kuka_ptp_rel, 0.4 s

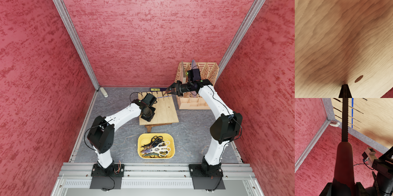R joints 12 109 107 -49 -50 99, 430 -81 289, 24 83 -50, -85 -7 -53, 29. L joints -38 102 81 -45 4 -96, 323 28 134, 27 -32 -91, 77 -49 40, 0. Camera -121 62 885, 63 0 -77, 0 -100 0

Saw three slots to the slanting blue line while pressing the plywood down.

R: PTP_REL {A1 -0.10, A2 2.38, A3 1.25, A4 0.93, A5 -0.06, A6 -0.12}
R: GRIP(0.0)
L: PTP_REL {A1 0.10, A2 0.06, A3 0.08, A4 -0.05, A5 0.19, A6 0.44}
